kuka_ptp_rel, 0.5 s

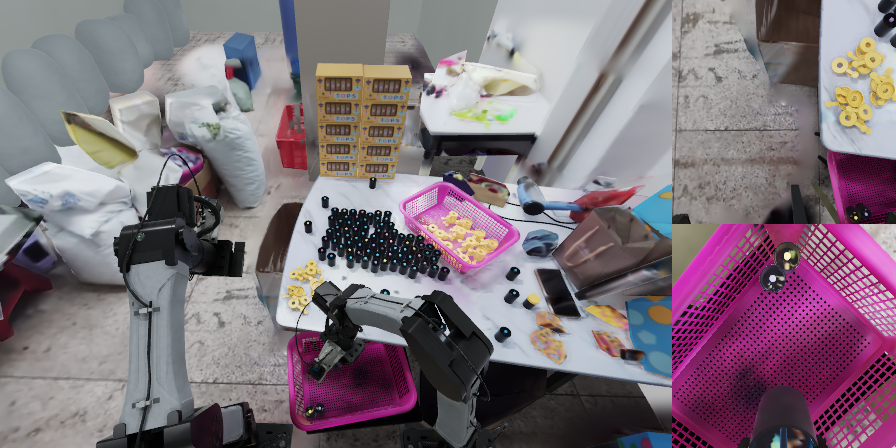R joints 46 107 64 -49 -15 -97, 184 25 16, -21 16 -96, 60 80 0, 27. L joints 14 76 99 -83 7 12, 276 276 318, 50 1 -87, 0 -100 0, 92. Camera -96 19 846, 68 2 -74, 3 -100 0

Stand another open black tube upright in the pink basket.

R: PTP_REL {A1 4.57, A2 5.78, A3 -8.64, A4 15.01, A5 0.14, A6 0.48}
R: GRIP(16.5)
